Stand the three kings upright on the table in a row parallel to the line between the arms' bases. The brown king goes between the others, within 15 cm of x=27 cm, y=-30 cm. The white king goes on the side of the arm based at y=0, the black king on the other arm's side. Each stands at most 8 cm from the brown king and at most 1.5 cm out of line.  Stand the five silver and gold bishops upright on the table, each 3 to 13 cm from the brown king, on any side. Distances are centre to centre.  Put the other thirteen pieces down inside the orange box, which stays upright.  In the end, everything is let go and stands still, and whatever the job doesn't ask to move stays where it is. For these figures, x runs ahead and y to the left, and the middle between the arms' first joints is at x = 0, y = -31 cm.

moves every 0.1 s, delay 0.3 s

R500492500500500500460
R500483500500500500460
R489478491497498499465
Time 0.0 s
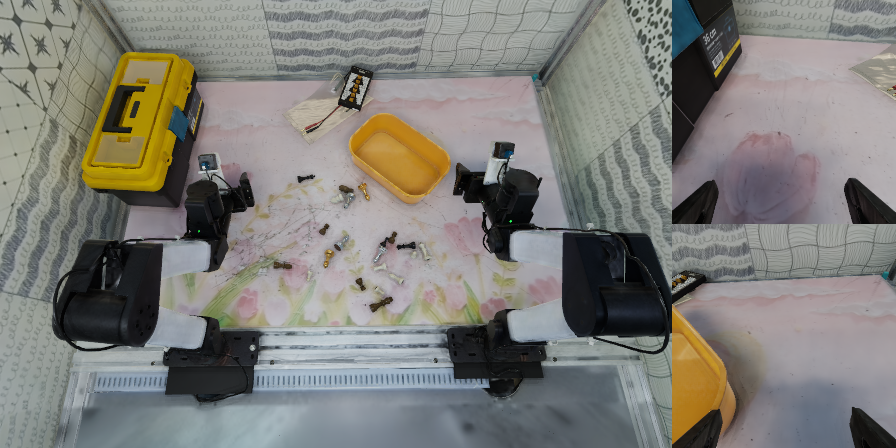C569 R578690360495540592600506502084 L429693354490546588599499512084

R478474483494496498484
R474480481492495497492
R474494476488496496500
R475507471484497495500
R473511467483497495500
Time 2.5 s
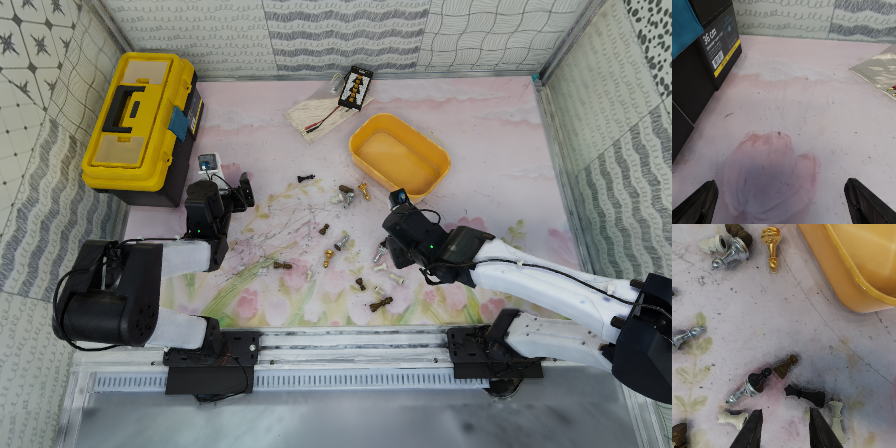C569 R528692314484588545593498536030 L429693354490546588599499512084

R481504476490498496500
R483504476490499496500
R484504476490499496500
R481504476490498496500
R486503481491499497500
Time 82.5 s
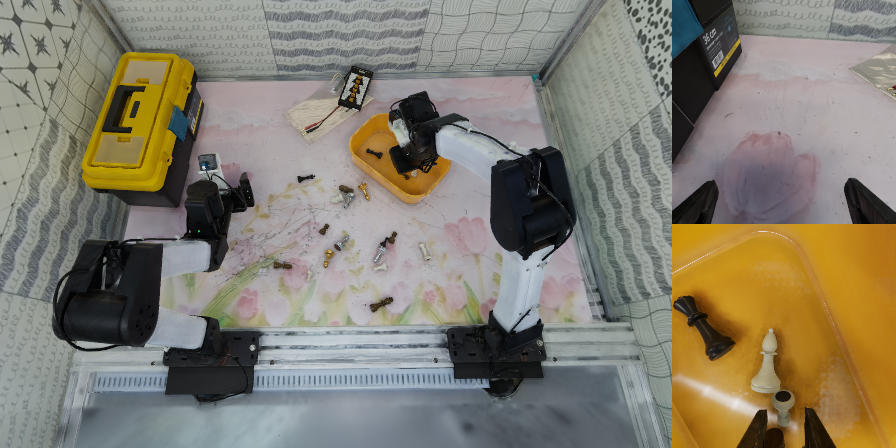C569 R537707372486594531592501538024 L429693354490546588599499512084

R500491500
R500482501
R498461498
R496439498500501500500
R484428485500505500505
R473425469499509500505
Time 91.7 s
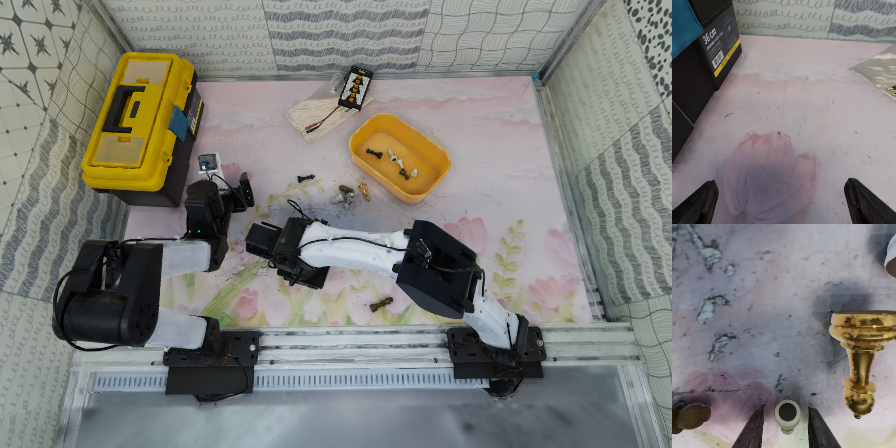C569 R478710297501600501595499468028 L429693354490546588599499512084

hold
R500500500500500500472
R500500500500500500472
R500500500500500500489
R500499500500500500489
R500500500500500500489
hold
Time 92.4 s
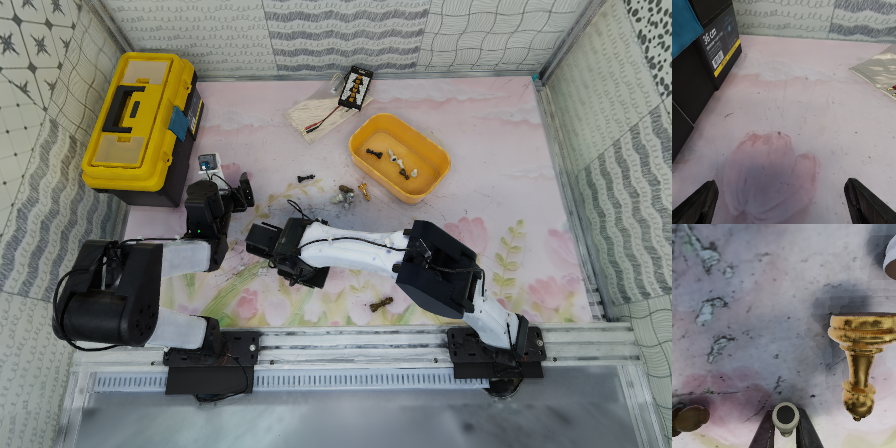C569 R478710297501600501595499468013 L429693354490546588599499512084

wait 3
R500492500
R500484500
R506468510501498500490
R509452520503496501490
R514450532504494502490
R519452541506493503490
R522456545506492503490
R515465533505493503490
R514469531505491503490
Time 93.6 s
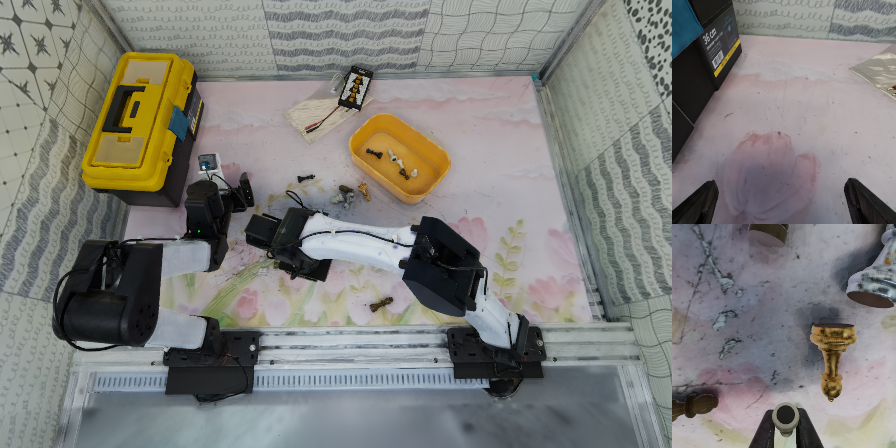C569 R481703303503600502596498471013 L429693354490546588599499512084

R514470534506491504490
R517468540507490505490
R513469535507492505490
R514470537507492505490
R514472537507490505490
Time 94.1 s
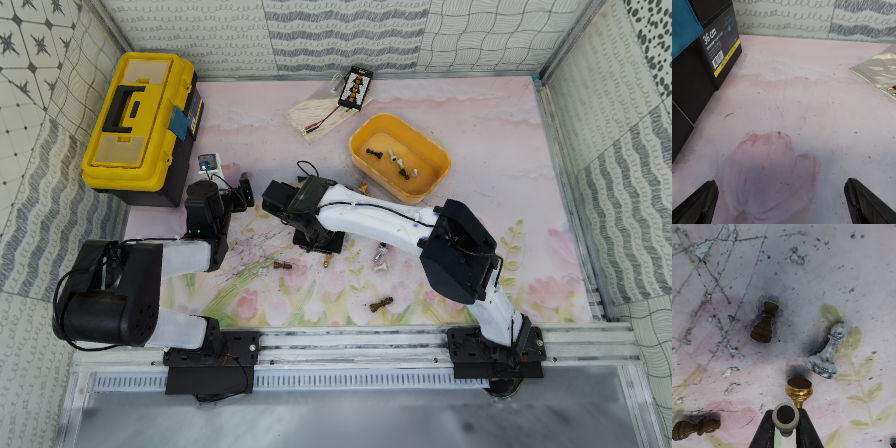C569 R489699316504600506598498479013 L429693354490546588599499512084

R515471542508489505490
R510471536508492506490
R510469539509492507490
R510467541509490507490
R512465546510489507490
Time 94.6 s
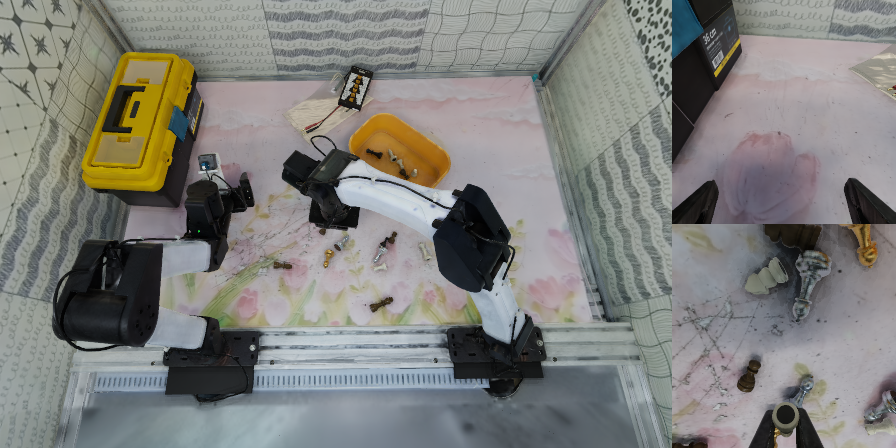C569 R497697329504600509599497485013 L429693354490546588599499512084

R508467539509492507490
R510469539509491506490
R511471539509490506490
R513471544510489506490
R510474537509492505490
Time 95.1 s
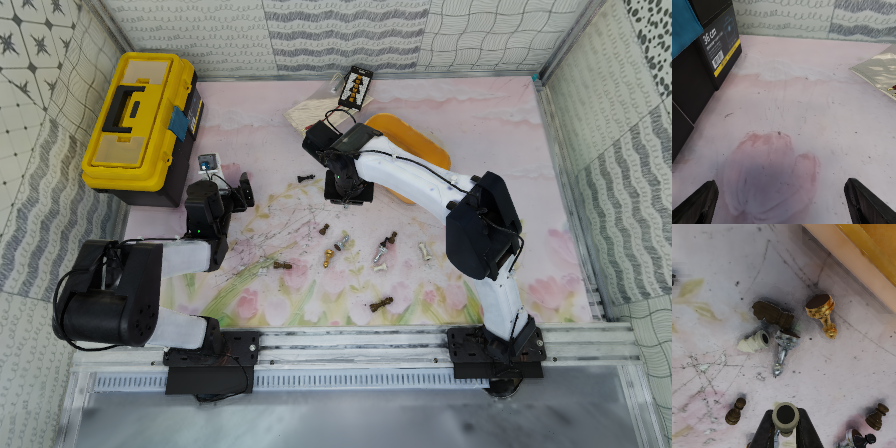C569 R503693341501599513600500493013 L429693354490546588599499512084

R511475539509492505490
R511477540508491505490
R513479545508489504490
R510484537507491504490
R512492536505491503490
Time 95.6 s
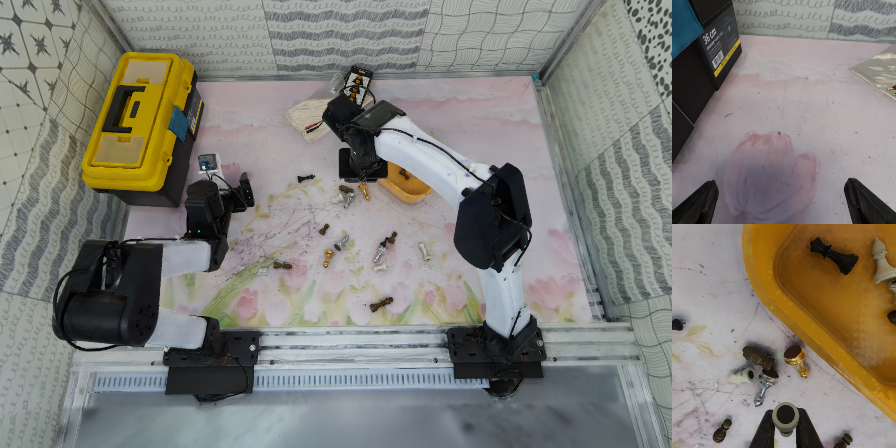C569 R509688354497598520600503502012 L429693354490546588599499512084

R512495536505490503490
R512495543506489504490
R509493535505491504490
R509499535506491505490
R507505535506490505490
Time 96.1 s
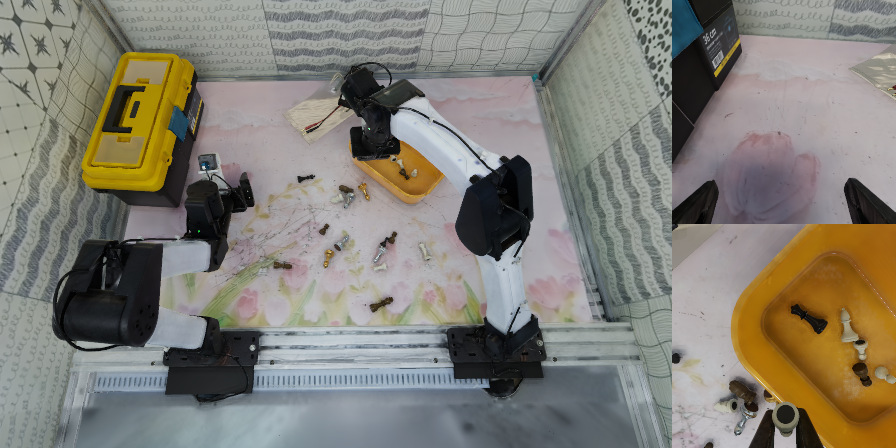C569 R516687368495597524599503510012 L429693354490546588599499512084

R509512539507490505490
R506520536507491505490
R503521530507493505490
R498519522506494505490
R495514517505495505490
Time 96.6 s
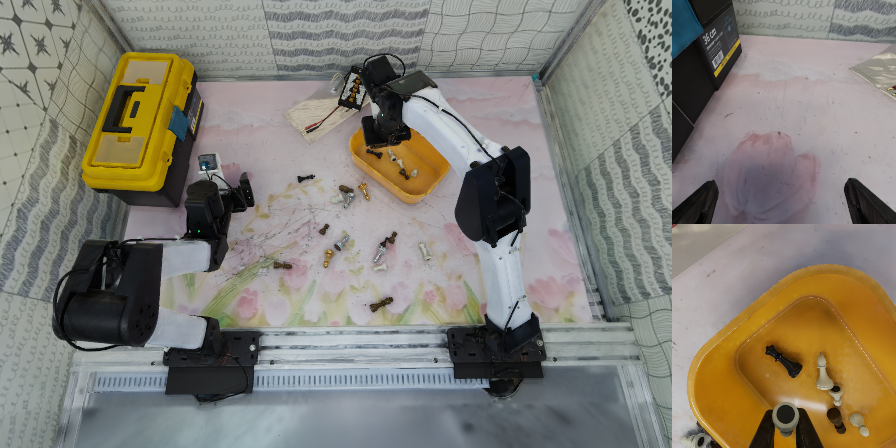C569 R522693379493596527598503517012 L429693354490546588599499512084

R494513514504496505490
R495511511504497505490
R496510510503498505490
R497509509503498504490
R497506510503498505490
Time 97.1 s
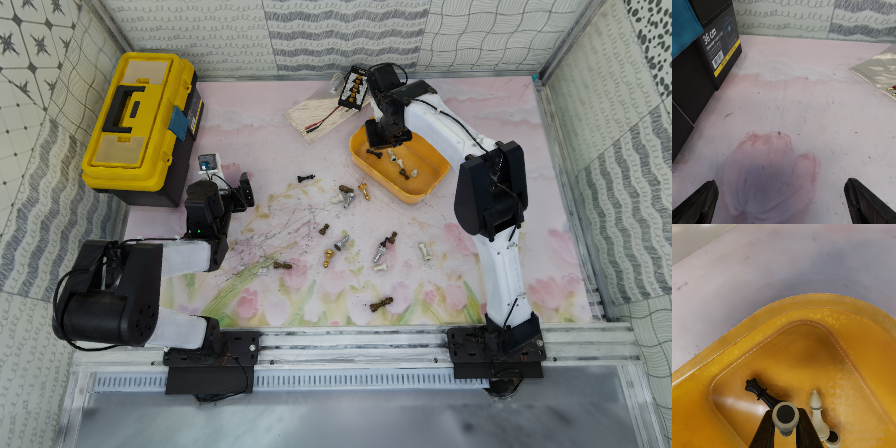C569 R523701382491595529598503521012 L429693354490546588599499512084

R497504509503498504490
R498504509503499504490
R498505509503499504490
R498506508502499504490
R497504508502499504490
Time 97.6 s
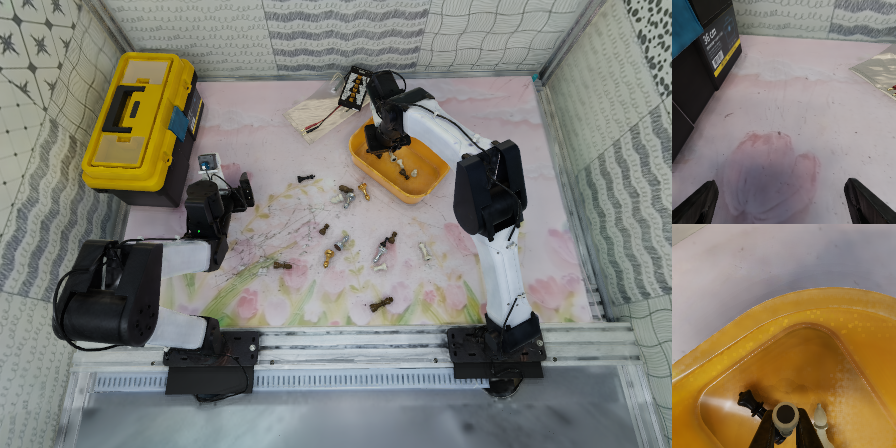C569 R523705383491595530598503522012 L429693354490546588599499512084

R497501508502499504490
R498499507502499504490
R498498507502499504490
R498498506502499504514
R498497507502499504512
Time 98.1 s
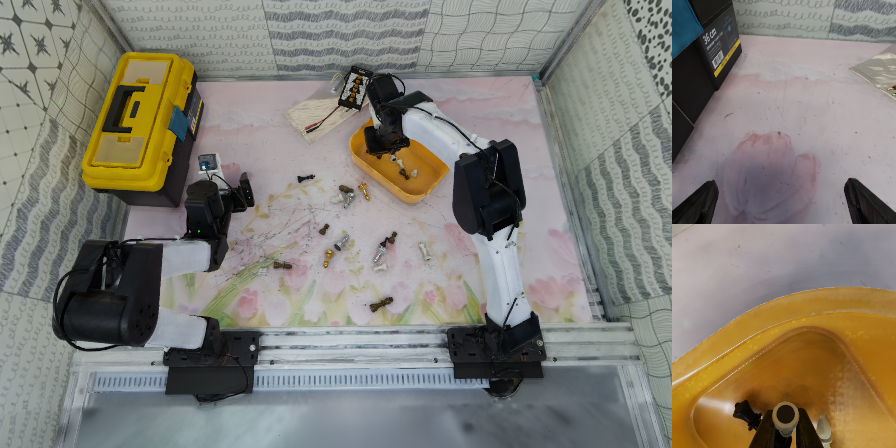C569 R523707383490595530598503522012 L429693354490546588599499512084

R498497507502499504510
R498496507502499504500
R498496507502499504500
R498496507502499504500
R498496507502499504500
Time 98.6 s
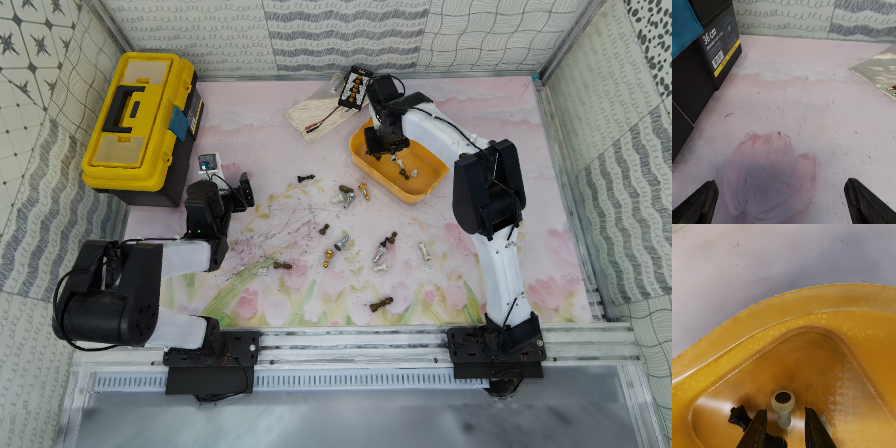C569 R523708383490595530598503522024 L429693354490546588599499512084

R498497506502499504500
R498497504501499503500
R498498502
R498498501
R498498501
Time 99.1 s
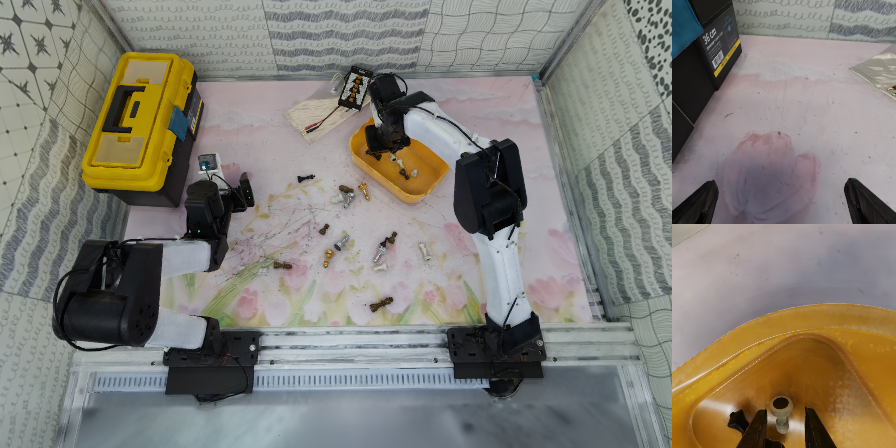C569 R523707384488594531597505522024 L429693354490546588599499512084

R499498501
R499498501
R499498502
R499498501
R499498501
R499498501
R499498501
R499498501
R499498501
R499498501
R499498502
R499498502
R499498502
R499498501
R499498502
R499498502
R499498502
R500498501
hold
R500491501
R500484501
R498465499
R498450495499501500500
R488446478496507499500
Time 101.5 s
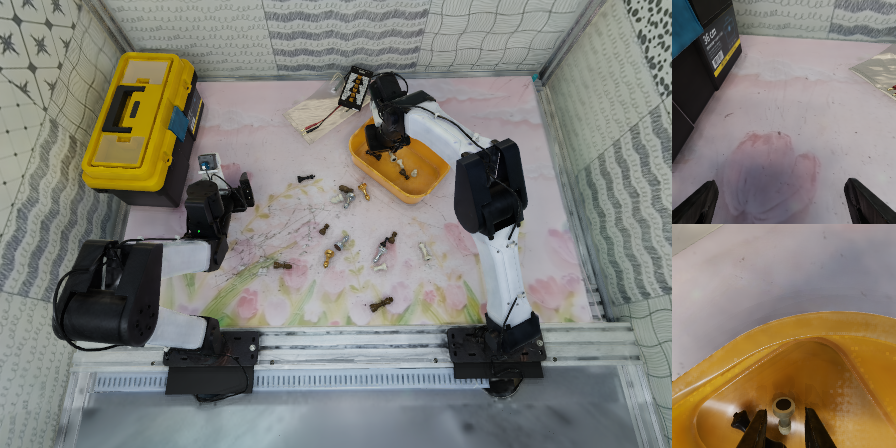C569 R522706385487594531597506522024 L429693354490546588599499512084

R480449460493513499500
R476463447490516499506
R474469443490517498506
R479470451493518499500
R484471457495520499500
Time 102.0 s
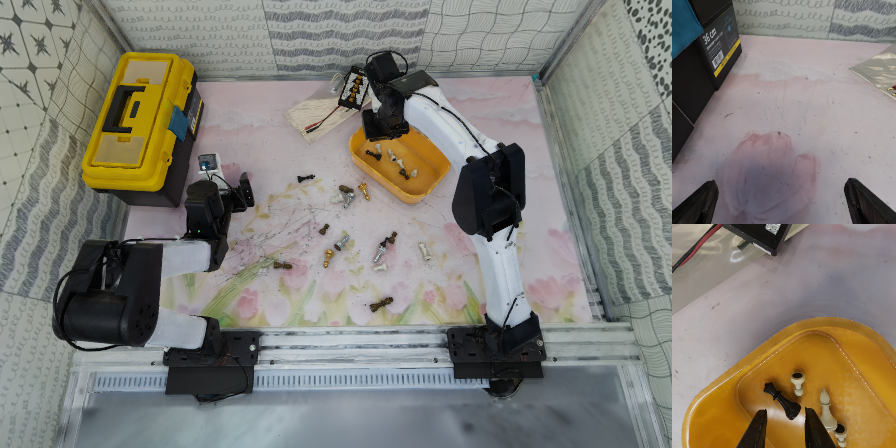C569 R516693379488596527599508515026 L429693354490546588599499512084

R485473459496521499500
R485474459496520499500
R482475458496520499500
R482475458496520499500
R483476460497520499500
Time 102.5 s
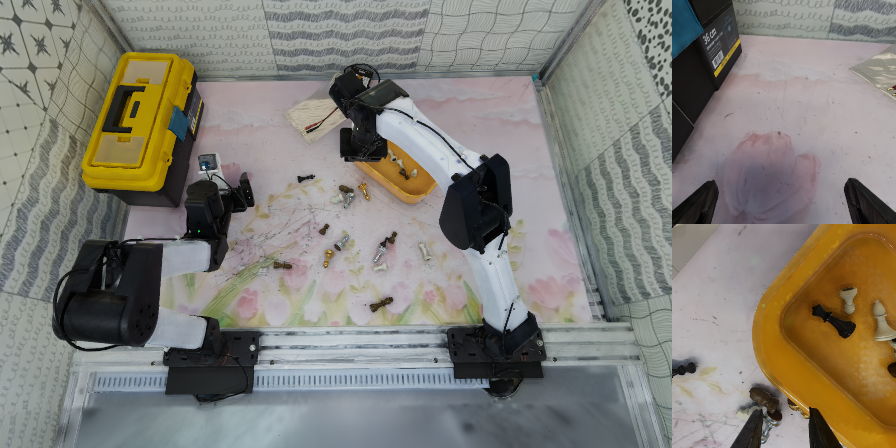C569 R506690362494598517600506496029 L429693354490546588599499512084

R484480459496520499500
R484485458495520498500
R484486458495520498500
R483493458495519498500
R483502457494519498500
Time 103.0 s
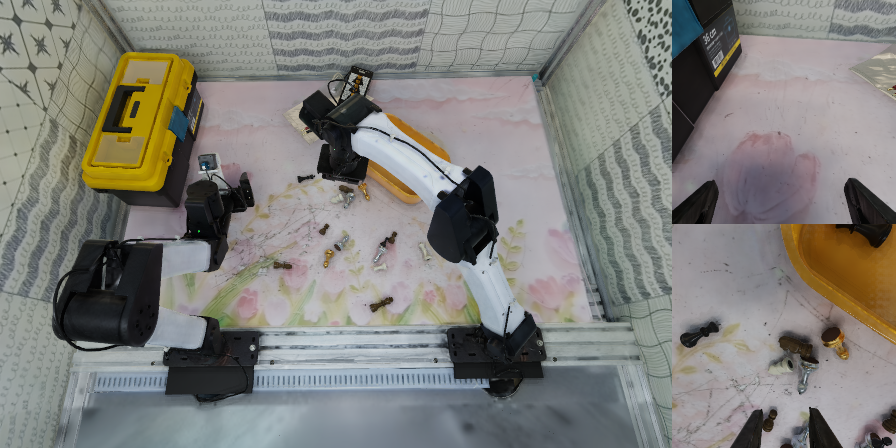C569 R496688347498599511597505476029 L429693354490546588599499512084

R485508458493518498500
R489518463493516497500
R493523470493513497500
R495524477495511497500
R497519484497509498500
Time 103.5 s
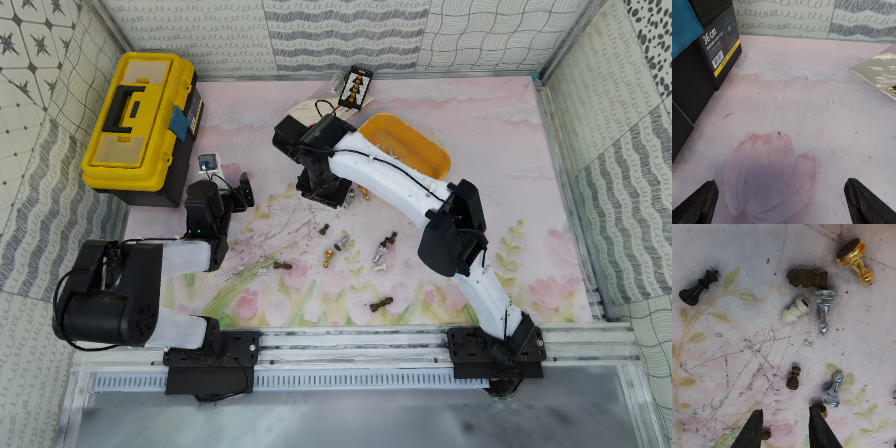C569 R487689333499600505591503459029 L429693354490546588599499512084

R499519488498506498500
R501518490498504498500
R501517492499503497500
R501514492499502498500
R501513492499501497500
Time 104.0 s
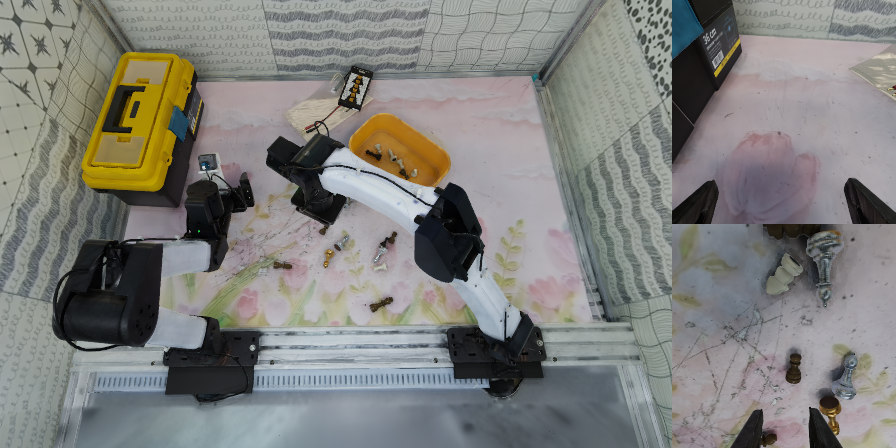C569 R485696328499600502587501451029 L429693354490546588599499512084

R503512491498501497500
R503512491498501497500
R505513491498501496500
R505514491498501496500
R505511492499501496500
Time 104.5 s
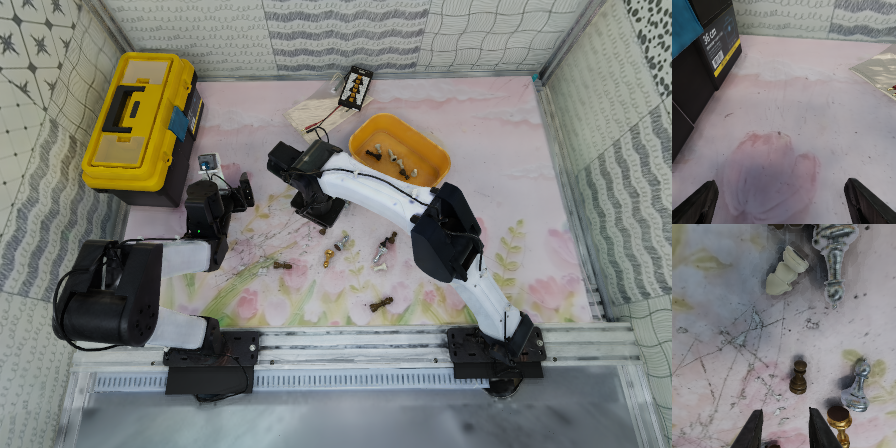C569 R484699328498600502586503450029 L429693354490546588599499512084

R505509491499500496500
R506508491498500496500
R506506491498500496500
R506506491498500496500
R506506491498500496500
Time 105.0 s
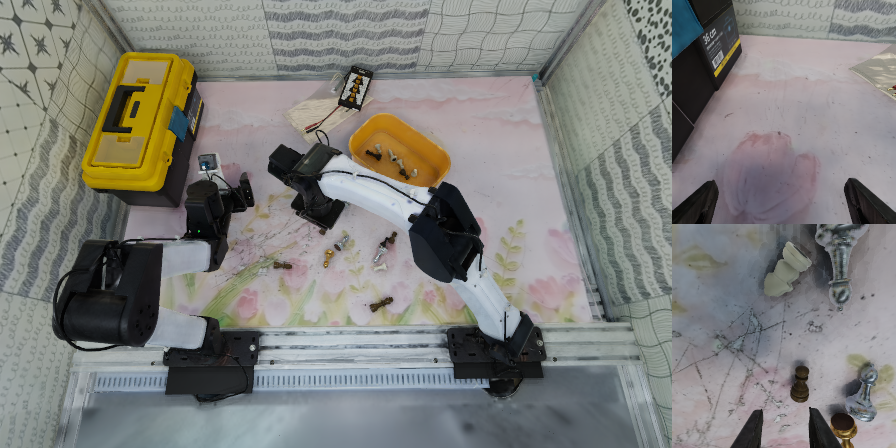C569 R484701328498600502586503449029 L429693354490546588599499512084

R506506491498500495500
R506506491498500495500
R506506491498500495500
R506505491498500496500
R506504491499500496500
R506503492499500496500
R506503493499501496500
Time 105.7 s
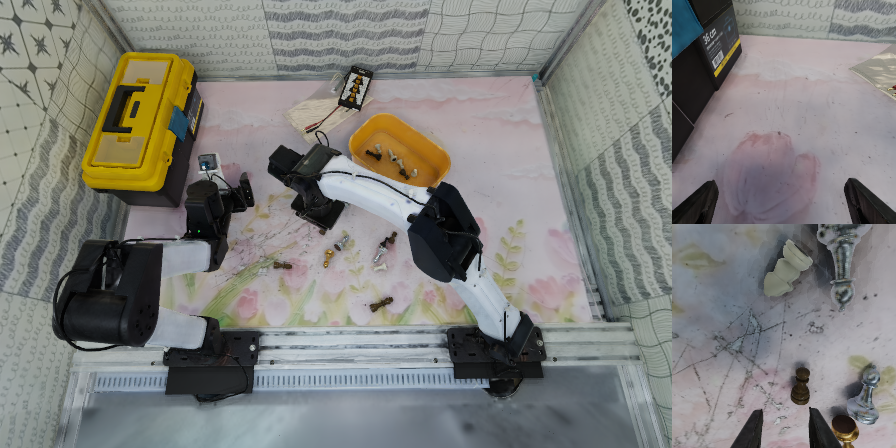C569 R484701328498600502586503449029 L429693354490546588599499512084

R506502494499501496500
R506502495499501496500
R506502495499500496500
R506502495499500497500
R506502495499500497500
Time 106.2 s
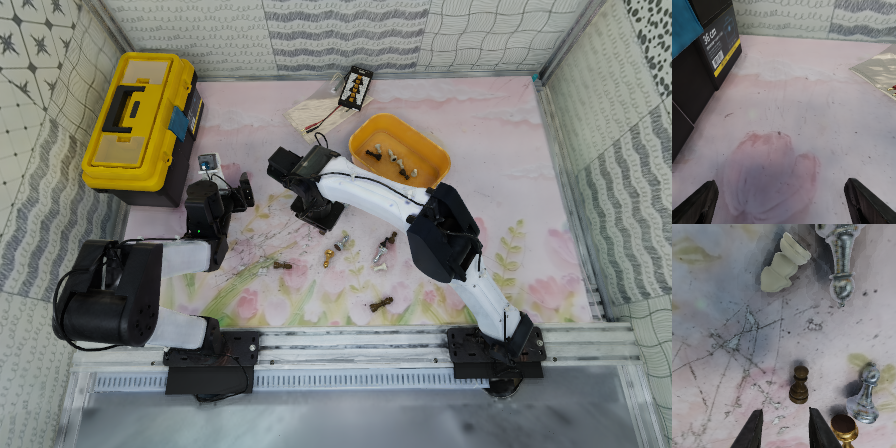C569 R484702327499600501586502449029 L429693354490546588599499512084

R505502495499500497500
R506502495499500497500
R506502495499500497500
R506502495499500497500
R506502495499500497500
R506502495499500497500
R505501495499500497500
R504500496
R503499497
R502499499
R502499499
R502499499
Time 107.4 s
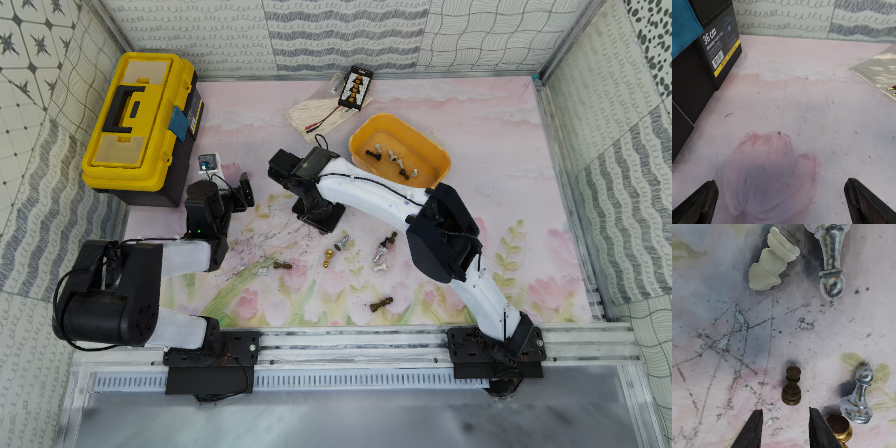C569 R485702326500600500586500449029 L429693354490546588599499512084

R503506498501503499500
R503511497501504499500
R502513497501505499500
R498507501502505501500
R496502504503504502500
R497504504503503502500
R498505503503502501500
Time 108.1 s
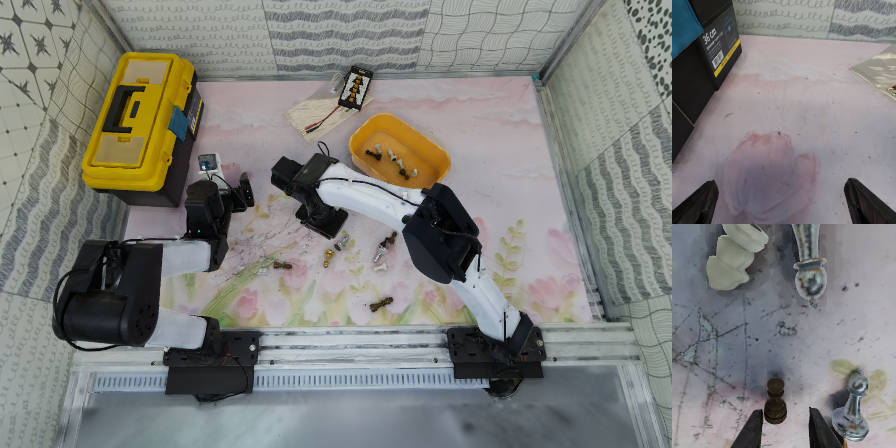C569 R487707324503600498584496446029 L429693354490546588599499512084

R498506503
R497503504
R497503504
R498504503
R499503502
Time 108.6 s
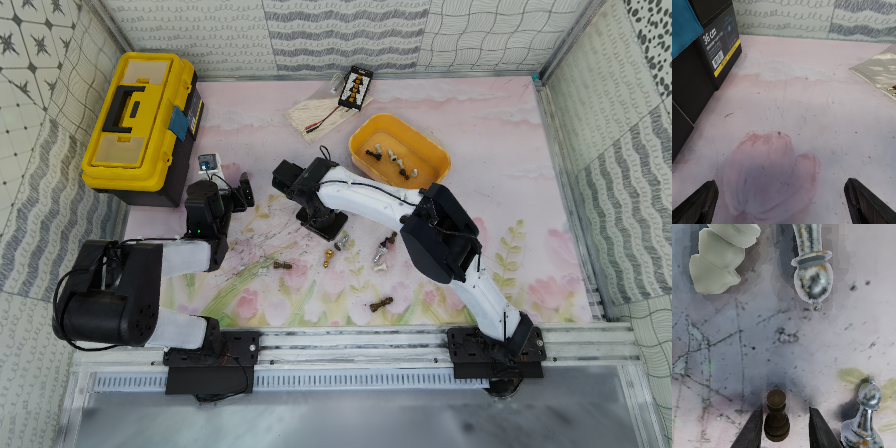C569 R487709324502600499583498445029 L429693354490546588599499512084

R500502502
R500501502
R500501502
R500501502
R500501502
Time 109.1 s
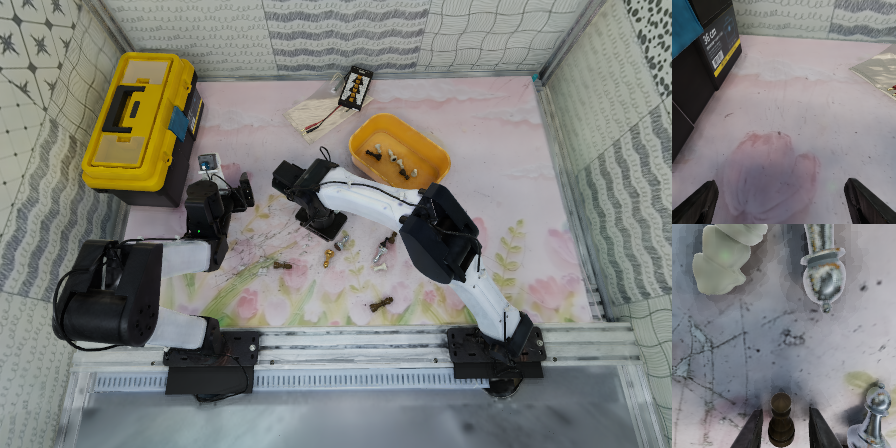C569 R486710324501600499583498445029 L429693354490546588599499512084

R500500502
R500500502
R500501502
R500500502
R500501502
R500501502
R500500502
R500500502
R500500502
R500500502
R500500502
R500500502
R500501502
R500500502
R500500502
R500501502
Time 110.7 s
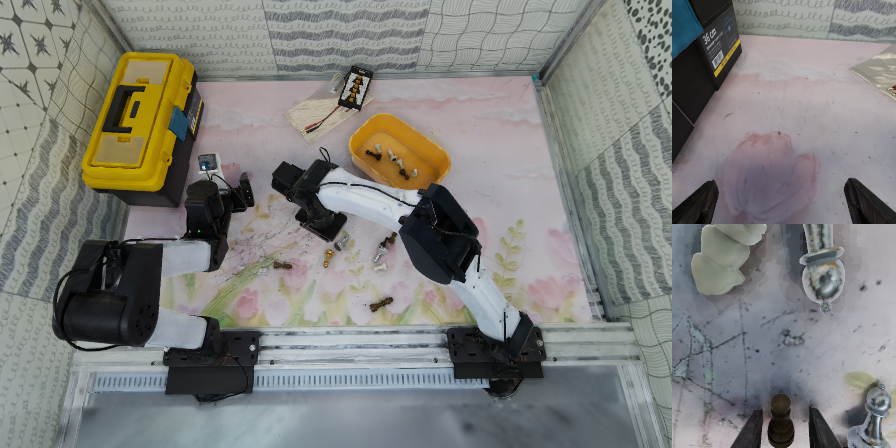C569 R486710324502600500583498444029 L429693354490546588599499512084

R500500502
R500500502
R500501502
R500501502500500500471
R500500502500500501471
R501500501500500500486
R501500501500500500486
R501500501500500500486
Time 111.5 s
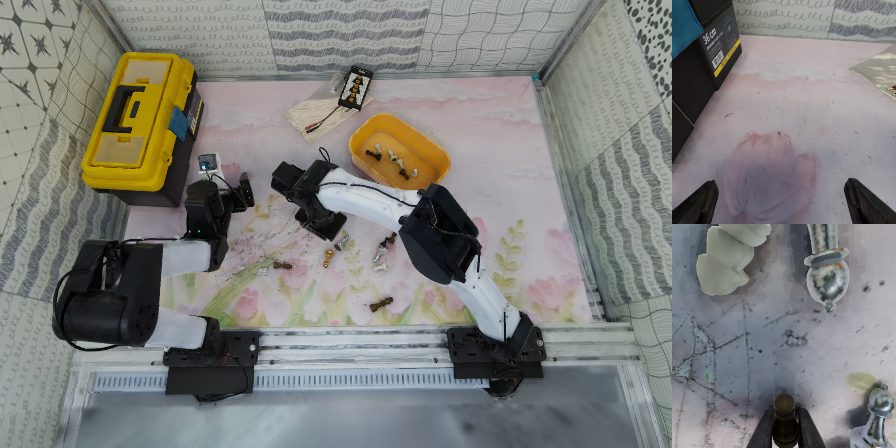C569 R486710325502600501583499444015 L429693354490546588599499512084

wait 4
R501491501
R501483501
R509466506500495500490
R516449511500489500490
R524445518501482502490
R532446524501478503490
R529457519501481502490
R530467517501478501490
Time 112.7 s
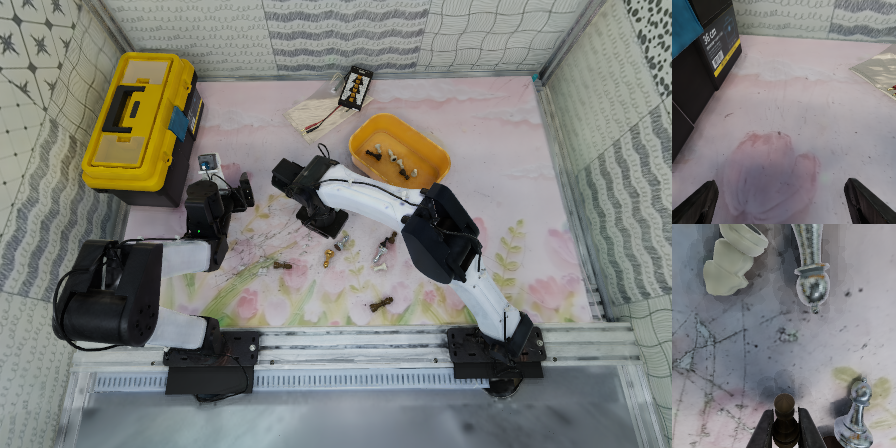C569 R489705326503600499587497451015 L429693354490546588599499512084

R531473516500474501490
R524476512500478501490
R528475515500477502490
R532474517501475502490
R525476513501479503490
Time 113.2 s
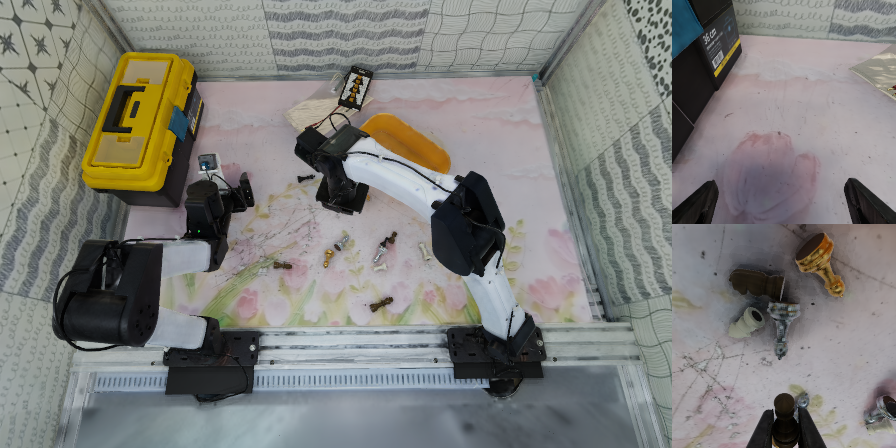C569 R501696335503600500596497473015 L429693354490546588599499512084

R528475515501477503490
R529475516501474503490
R523478512501478502490
R527477514501477502490
R530475516501475502490
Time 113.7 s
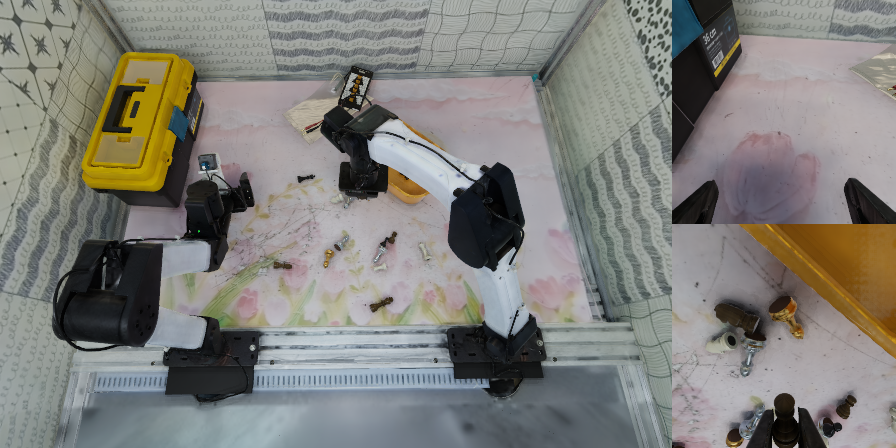C569 R511692342502600500600498497015 L429693354490546588599499512084

R523476513501479503490
R526473517502478504490
R527469520503475504490
R519470516503478505490
R524472519503477504490
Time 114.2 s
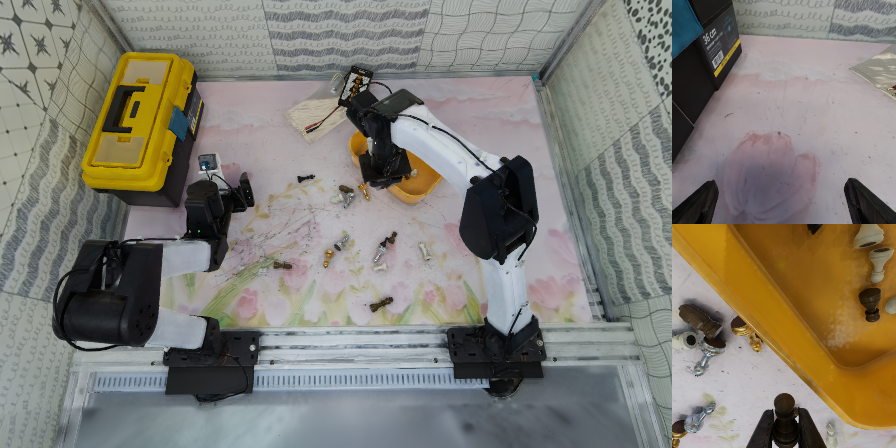C569 R523691348504600497598497521015 L429693354490546588599499512084

R528476518503474504490
R520479514502479504490
R523490516502478503490
R523498517502477503490
R519502516502479503490
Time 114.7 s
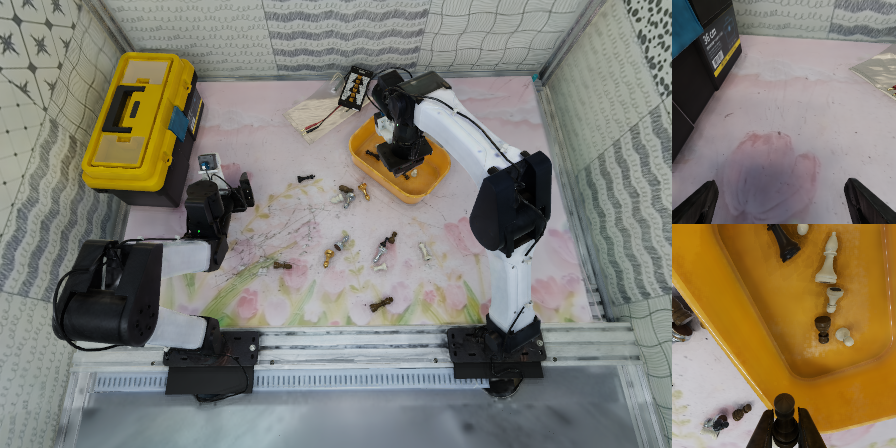C569 R534688355502600498589499545015 L429693354490546588599499512084

R515516513502483503490
R509525510501487503490
R504529507501489503490
R501519510502492504490
R499517510503495504490
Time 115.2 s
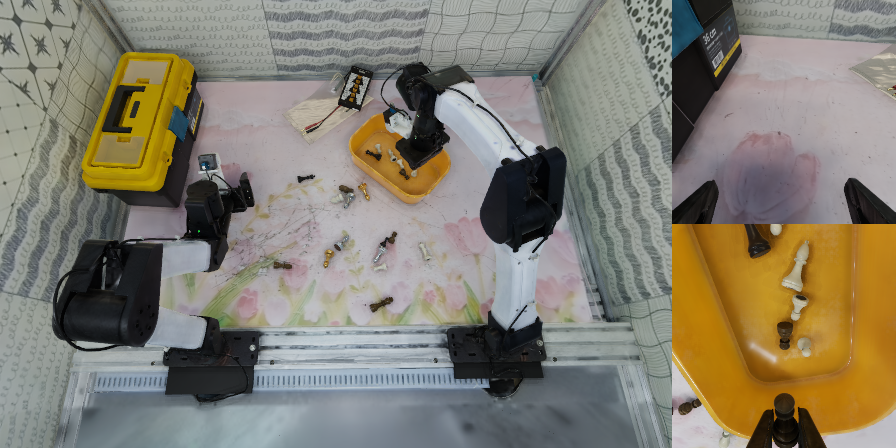C569 R542692359502600498578500562015 L429693354490546588599499512084

R498516509502497504490
R497517506501498503490
R497515505501499503490
R497513505500499503490
R497511504
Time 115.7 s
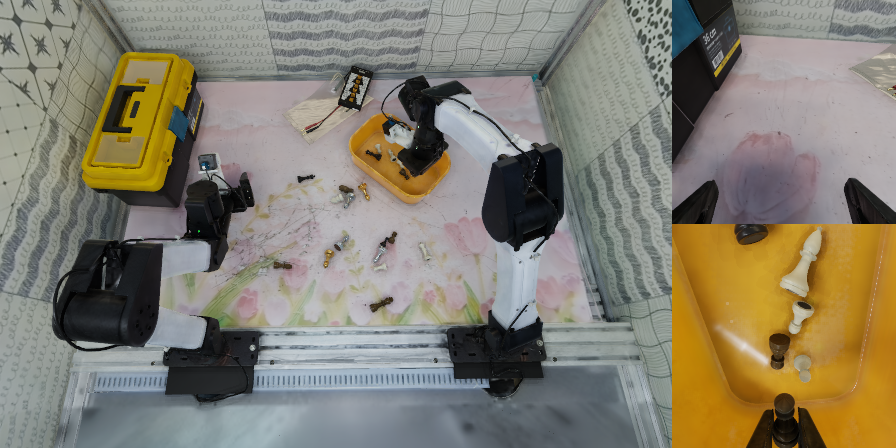C569 R543699361501600500574499567015 L429693354490546588599499512084

R497510504
R498510503
R498511501
R498509501
R498507501
